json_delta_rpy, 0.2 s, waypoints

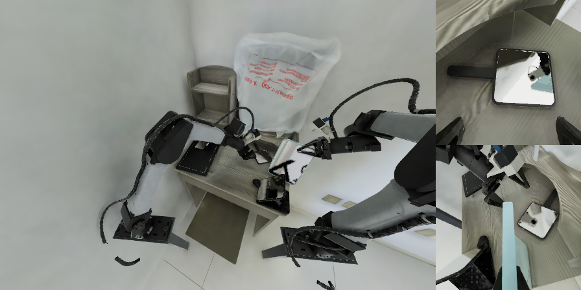R 290 -298 177, 28 79 -55, 78 -52 -35, 10. L 387 -124 50, 21 -71 -67, -94 -33 6, 89. Camera -75 4 564, 69 8 -72, 8 -100 -3

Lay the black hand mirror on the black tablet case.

{"right": {"position": {"x": 0.0, "y": 0.1, "z": 0.1}, "rotation": {"roll": 0.0, "pitch": 0.1, "yaw": 0.0}, "grip": 0.00}, "left": {"position": {"x": -7.9, "y": -13.0, "z": 3.2}, "rotation": {"roll": -0.3, "pitch": 1.5, "yaw": -2.6}, "grip": 0.97}}
